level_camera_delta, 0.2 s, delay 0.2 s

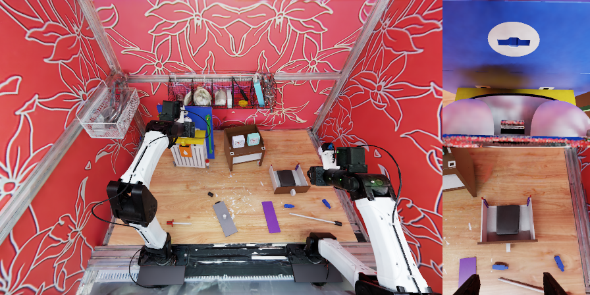R 368 594 384, -1 77 64, 100 0 1, 59. L -181 563 613, 5 67 74, 100 0 -7, 85. Camera 862, -1 75 66, 100 1 0

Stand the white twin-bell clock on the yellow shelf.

R500500500500500500500 L501496517507500499460
